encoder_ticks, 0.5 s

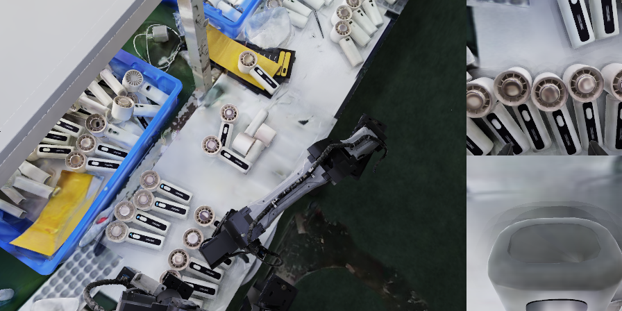R joints 69 141 124 -67 16 -111, 222 158 33, 29 -2 -96, 1 100 -1, 39. L joints 20 70 69 -69 7 19, 252 357 191, 36 -1 -93, -1 -100 1, 52. Camera 151 219 1015, 16 -25 -95, -84 -54 0
2832,3650,3454,1282,2228,780,39,2273,2847,2828,1269,2131,2260,52

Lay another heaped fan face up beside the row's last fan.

2834,3659,3451,1270,2237,780,60,2273,2847,2828,1269,2131,2260,53
